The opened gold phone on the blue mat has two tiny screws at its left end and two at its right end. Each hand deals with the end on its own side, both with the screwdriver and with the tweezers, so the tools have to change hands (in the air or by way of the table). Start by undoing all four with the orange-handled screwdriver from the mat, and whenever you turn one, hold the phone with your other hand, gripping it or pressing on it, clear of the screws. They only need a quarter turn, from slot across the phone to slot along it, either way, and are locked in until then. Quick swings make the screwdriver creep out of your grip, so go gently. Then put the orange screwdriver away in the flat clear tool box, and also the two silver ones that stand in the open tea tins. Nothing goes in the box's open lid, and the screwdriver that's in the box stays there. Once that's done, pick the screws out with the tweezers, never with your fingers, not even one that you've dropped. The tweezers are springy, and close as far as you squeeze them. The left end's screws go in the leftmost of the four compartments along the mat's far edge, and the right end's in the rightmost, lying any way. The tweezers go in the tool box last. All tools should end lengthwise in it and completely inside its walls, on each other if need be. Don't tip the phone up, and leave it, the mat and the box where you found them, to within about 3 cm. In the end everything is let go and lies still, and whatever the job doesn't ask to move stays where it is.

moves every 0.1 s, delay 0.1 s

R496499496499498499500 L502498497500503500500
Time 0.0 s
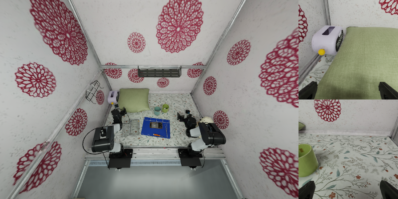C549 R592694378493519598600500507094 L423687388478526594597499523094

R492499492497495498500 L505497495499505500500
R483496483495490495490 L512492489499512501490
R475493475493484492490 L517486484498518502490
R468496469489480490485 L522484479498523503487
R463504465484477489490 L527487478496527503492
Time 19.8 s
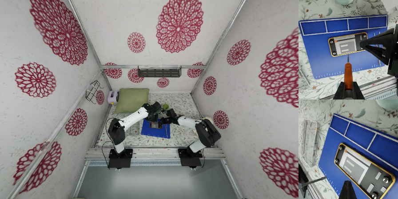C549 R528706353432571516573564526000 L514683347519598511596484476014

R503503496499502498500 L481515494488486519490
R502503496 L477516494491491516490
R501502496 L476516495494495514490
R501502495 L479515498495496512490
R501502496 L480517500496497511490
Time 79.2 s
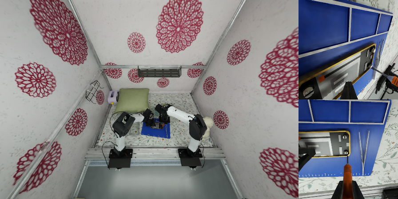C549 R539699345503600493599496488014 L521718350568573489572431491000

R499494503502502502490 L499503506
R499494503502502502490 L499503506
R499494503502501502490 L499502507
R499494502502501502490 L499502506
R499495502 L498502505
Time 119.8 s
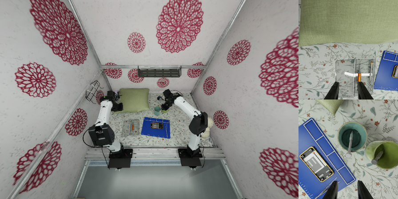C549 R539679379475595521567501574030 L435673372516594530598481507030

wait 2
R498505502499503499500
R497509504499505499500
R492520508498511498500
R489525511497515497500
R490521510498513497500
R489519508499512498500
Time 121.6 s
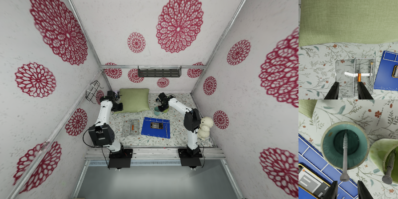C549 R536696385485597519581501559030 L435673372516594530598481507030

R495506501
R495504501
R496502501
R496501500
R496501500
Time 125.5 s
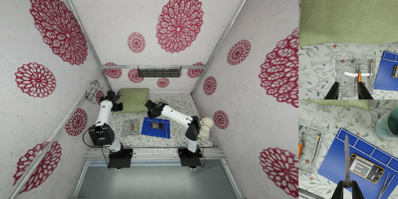C549 R507680357481594528593508535014 L435673372516594530598481507030

R467494488506514508490
R473495491505510506490
R470497491504511506490
R468494493505512508490
R462492491506514509490
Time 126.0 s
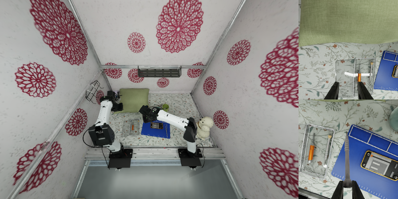C549 R497683350481593532596511525014 L435673372516594530598481507030

R472491493506510507490
R471494492505510507490
R472497493505511507490
R469499494505511507490
R471502494505510506490
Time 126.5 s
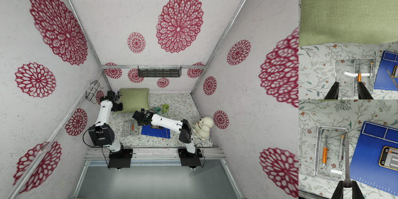C549 R485686344480591537598516515014 L435673372516594530598481507030

R475501493505508506490
R480498497505507506490
R483494501505506505490
R484492503505506505490
R487491503505505504490
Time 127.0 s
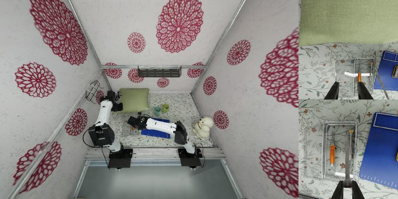C549 R477691339480589540598518509014 L435673372516594530598481507030

R490493502504504504490
R491493501504503503490
R490493502504503503490
R489494502504503503490
R491493502504502503490
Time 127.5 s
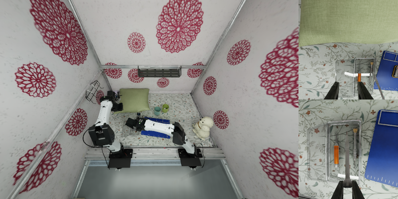C549 R474692338480589542598520506014 L435673372516594530598481507030

R494491503503502503490
R495489504503502503490
R496489505503501502490
R496489505504501502490
R497490505504501502490
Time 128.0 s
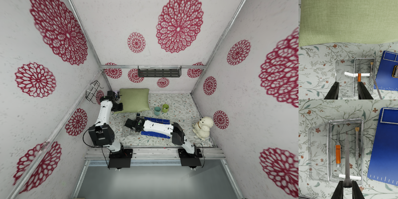C549 R472693337479588542598521505014 L435673372516594530598481507030

R498492504503501501490
R498494502
R499495501
hold
R502502499
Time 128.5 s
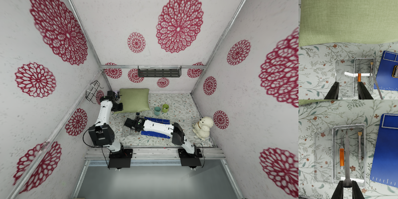C549 R471690339478586545597523504014 L435673372516594530598481507030

R502502499
R502502499
R501502499
hold
hold
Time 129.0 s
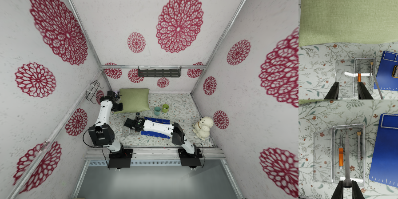C549 R472690338478587545597522504014 L435673372516594530598481507030

R500505500500500500508
R500508500
R500517500
R500525500
R499528500
R496526499
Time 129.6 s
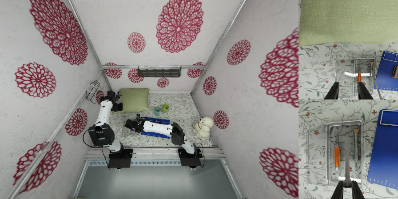C549 R473696338481588544598519504014 L435673372516594530598481507030

R492523496501499504500
R490522493501500504500
R490522491501500503500
R491524491
R494523492
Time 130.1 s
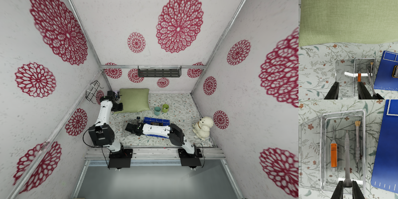C549 R471705335479586546598521505014 L435673372516594530598481507030

R496522494
R498520495
R499519496
R499519496
R500518496
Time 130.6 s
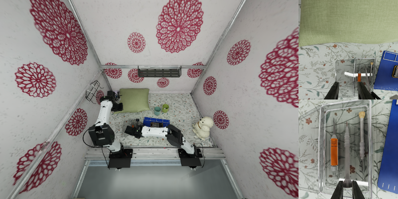C549 R469709334478586546597522505014 L435673372516594530598481507030

R500518496
R501518496
R501517496
R502514497
R503512497
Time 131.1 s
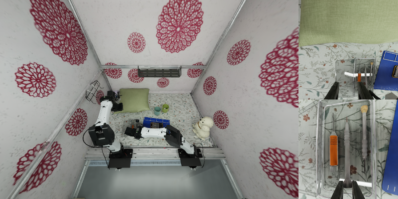C549 R468712333478586547597523505014 L435673372516594530598481507030

R503511498
R503510498
R503510498
R503509498
R503508498
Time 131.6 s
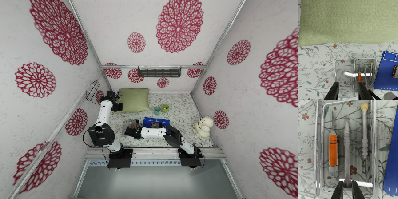C549 R468713333478586547597523505014 L435673372516594530598481507030

R503505498
R501501498
hold
hold
hold
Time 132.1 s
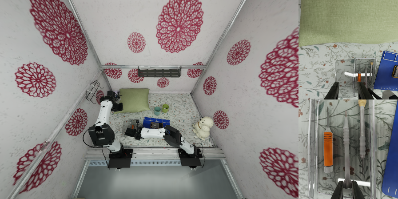C549 R469715333479586546598521504014 L435673372516594530598481507030

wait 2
R500498500
R500498500
R500498500
R500498500
R500498501
R500498501
R499498500
R499498500
R499498500
R499498501
R499498501
R499498501500500501514 L508499501501501500500
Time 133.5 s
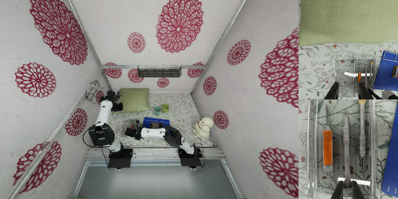C549 R469716332479587545598521505014 L435673372516594530598481507030

R499498500 L516498502502503501500
R498497501 L529498504504505501500
R498497501501500501496 L540497504505507502500
R499497501 L541496504506507502500
R499495501 L541495506506506502500
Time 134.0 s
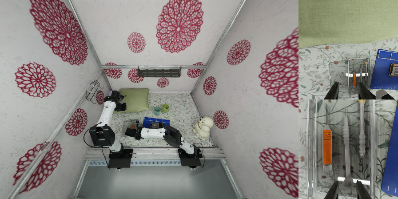C549 R469716332479587544598521505025 L445672372517593532598482498030

R499493501 L539496507506505502500
R499491501 L540497508506505502500
R499491501 L527498507505503501500
R498485502 L527499507505503501500
R498479502 L531501507505503501500
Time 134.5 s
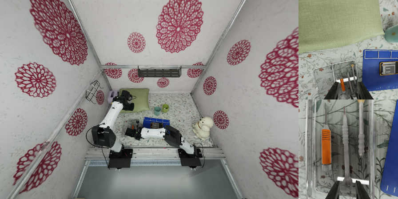C549 R470716332480587544598520504024 L462671374520591535598484486030

R497474502 L539502508505504502500
R498477501 L532503507504504502500
R502474501 L530506509504503502500
R505469501 L532506512504503502500
R506463501 L539507513505503502500
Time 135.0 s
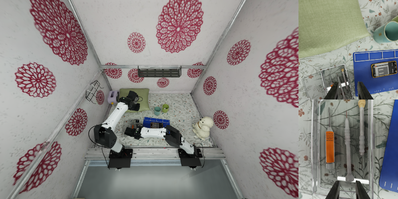C549 R470713332481588544598519504024 L475670374522589539596486477030

R503464501502500503500 L534505511504503501500
R512467502504501502505 L533501513505503501500
R523472504505501500505 L535497516507503501500
R534475505506502498500 L542498517507504501500
R529479506506502498500 L535500513506503501500
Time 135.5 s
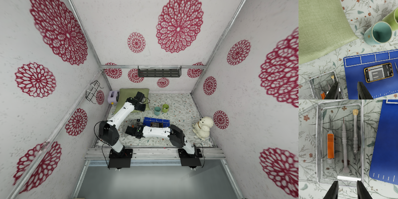C549 R476704331481587545598519504028 L491672376524588540594489468030

R531483509507502498500 L534501512506503501500
R537488510507503497500 L535500513506503501500
R546490511508503495500 L542499515507504501500
R533487512508502498500 L536499513506504501500
R532486513509502499500 L535502512506503501500
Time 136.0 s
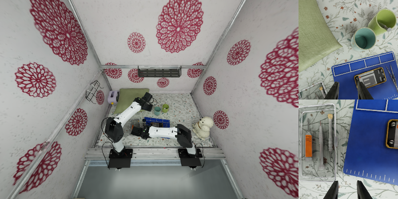C549 R489703331488587548599513503028 L505673377526587542591492460030

R535489513509502499500 L536502513506503501500
R544492512509502498500 L543502514506504501500
R532491512508502499500 L534502512505503501500
R530490512508502499500 L532505510505503501500
R532492512509502499500 L530507510505502501500
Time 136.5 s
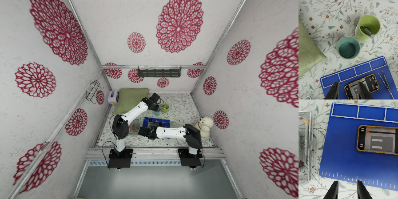C549 R503701332491584553600509501028 L520674379529585544588495453030

R544495511509502497500 L537508512505503501500
R534493511508502498500 L530507511505502501500
R532491512508502499500 L530508509504502501500
R534493512509502499500 L529508510504501501500
R545497511509502497500 L534508512505502500500
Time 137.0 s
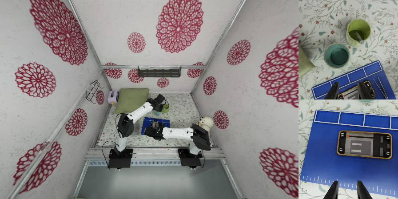C549 R516702333495582557600506500028 L530677380530584545586497449030

R533495510508501497500 L526509508504501501500
R531496510508501498500 L520509506503501501500
R533499510508501497500 L516506507503500501500
R542502510508502496500 L516504509503500500500
R539502510508502497500 L513505506
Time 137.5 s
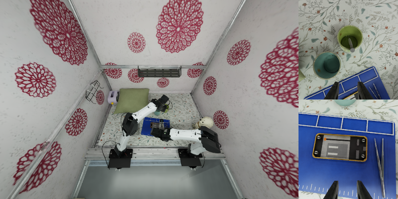C549 R533704334500579561600501498028 L539678382532582547584498446030

R531501510507501498500 L508507504
R524502509507501498500 L505506504
R519501508506500498500 L504506504
R516500507506500499500 L504506505
R514499507505500499500 L504506505
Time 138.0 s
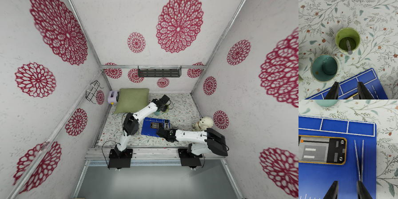C549 R542706335502578563600499497028 L540679382532582547584499446030

R512498507505501499500 L504505504
R511498507505501499500 L504502503
R512499506505501499500 L503499501
R513499506505501499500 L502497501
R512499506505501499500
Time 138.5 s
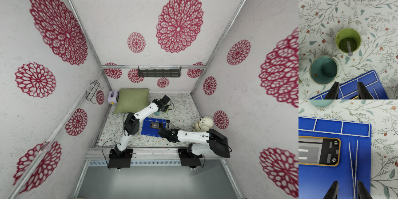C549 R546707336503577564600499497028 L541680383531582548584500446030

R509498506505501499500
R506497505504500499500
R505496505504500499500
R505496505504501499500
R505497505504501499500
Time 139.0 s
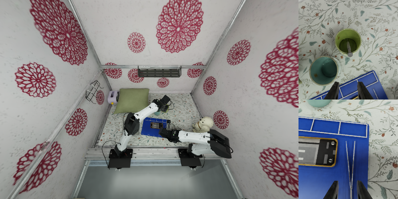C549 R547707336502576565600499497028 L541680383531582548584500446030

R505497505504501499500
R504498504503501499500
R503498503
R501499502
hold
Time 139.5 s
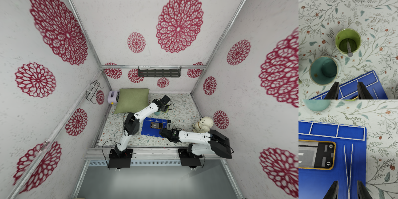C549 R548707337504574567600498496028 L541680383531582548584500446030

hold
hold
hold
L501501501499498499500
L502503503498496498500
L505508506496491496500
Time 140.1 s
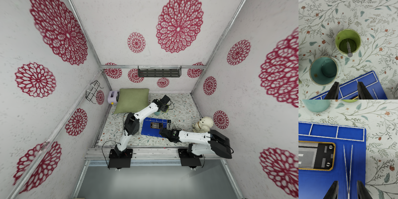C549 R549707337504574567600498496028 L541680383531582549585499447030

L506516508493486494500
L507523510491482493500
L506525510489480492500
L506523510489479491500
L506521510489478491500
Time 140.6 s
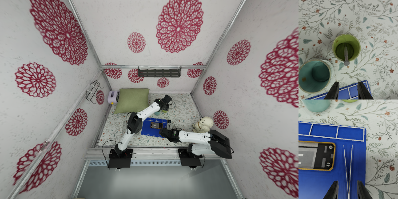C549 R549707337504574567600498496028 L546683388531582549592487463030

L506521509489478491500
L506522509488478491500
L502526507489481493500
L500526504491485495500
L496524502492490498500
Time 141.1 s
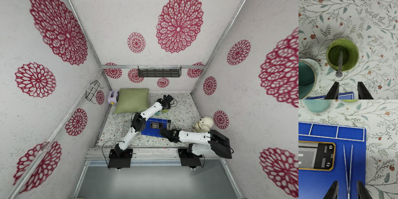C549 R549707337504574567600498496028 L551689392530582548595472488030

L496520502494493499500
L497519502496496500500
L496519502497498501500
L496519502497499501500
L495520501497499502500
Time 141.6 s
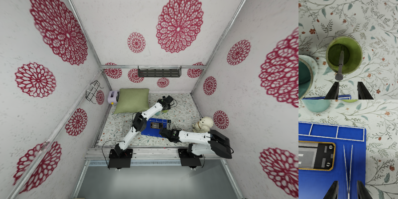C549 R549707337504574567600498496028 L551692393529583547595469496030

L495520501497499502500
L495521501497499502500
L495519501497499502500
L495518501497500502500
L495516501497500502500
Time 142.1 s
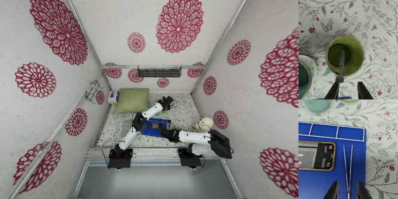C549 R549707337504574567600498496028 L551694393529583547595469496030

L494516501497500502500
L494516500497500503500
L494517500497500503500
L495514500497500502500
L496511499
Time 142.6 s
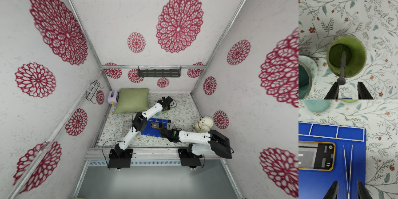C549 R549707337504574567600498496028 L550696393528584546595469497030

L498506499
L500502499
L502498500
L502497500
L501497500
L501497500
L501497500
L501497500
L501497500
L501497500
L501497500
L501497500
L501497500
L501498500
L501497500
L501498500
L501498500
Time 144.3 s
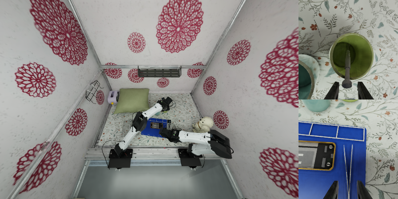C549 R549707337504574567600498496028 L550698393528585545595470497030

hold
L499500500500500501470
L499501500500500501470
L499501499500500501487
L499502500500500501487
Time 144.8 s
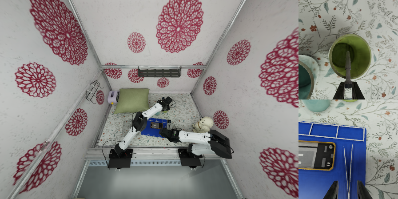C549 R549707337504574567600498496028 L550697393528584545595470497014

L499502500500500501487
L499502500
L499502500
L499502500
L499502500
L499502500
L499502500
L499502500
L499502500
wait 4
L499496498
L498490495
L495475490
L493460485
L490445480
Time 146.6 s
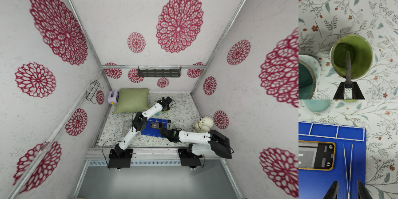C549 R549707337504574567600498496028 L549697393527585545596471497014

L490432475
L483429471501499498490
L476430469502499498490
L465445469503498500490
L458462472503497501490
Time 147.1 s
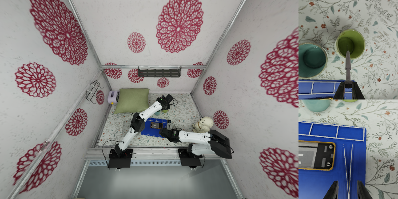C549 R549707337504574567600498496028 L544682385525586544597474497014

L459475476503497502490
L461480480505497501490
L460483480505497502490
L459483480505497502490
L469481488505497501490
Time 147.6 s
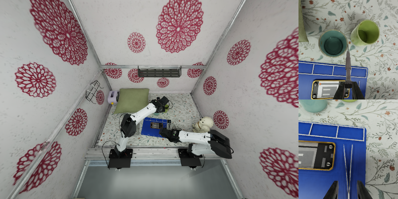C549 R549707337504574567600498496028 L528679373519587545598480498014

L466484489505497502490
L462488488506497502490
L455490483505497503490
L468483489506498500490
L471480491507498499490
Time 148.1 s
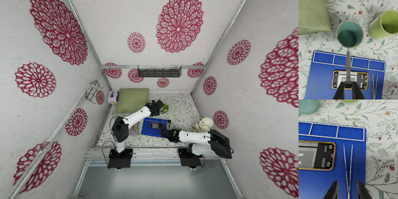C549 R549707337504574567600498496028 L515680367512588546599487500014

L467487487505498500490
L458492482504498502490
L466491486504498501490
L466492486504498502490
L465492485504498501490
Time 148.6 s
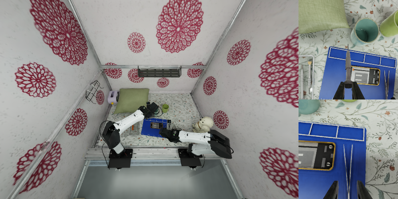C549 R549707337504574567600498496028 L503679361509587549599490501014

L458494482504498502490
L468490488505498501490
L469490488505498501490
L467494486504498502490
L458499481503498503490
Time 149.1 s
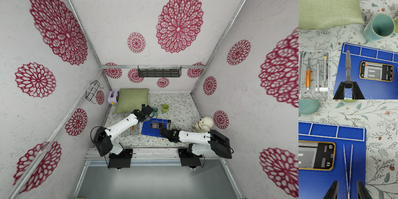C549 R549707337504574567600498496028 L491680355505586550600494502014

L468495486504498501490
L469498486504499501490
L468503485503499502490
L465507484503499502490
L468504486504499502490
